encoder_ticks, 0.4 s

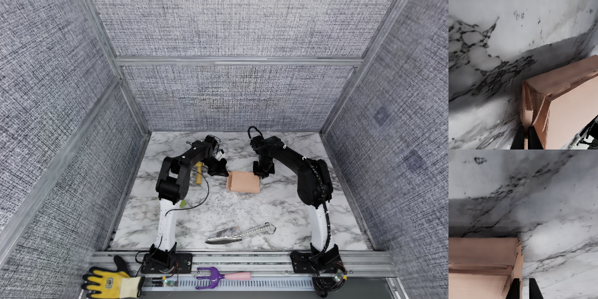R joints 26 127 106 -71 -1 32, 375 -120 50, -4 -1 -100, -12 -99 1, 9. L joints -18 129 99 -53 38 -14, 396 59 42, -11 -62 -78, -8 -77 63, 4. Camera -124 72 881, 64 0 -77, 0 -100 0
2340,3487,3251,1241,2039,2417,9,1838,3521,3177,1445,2484,1887,4

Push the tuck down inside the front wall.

2324,3441,3268,1196,2043,2400,9,1796,3533,3256,1373,2360,1840,0
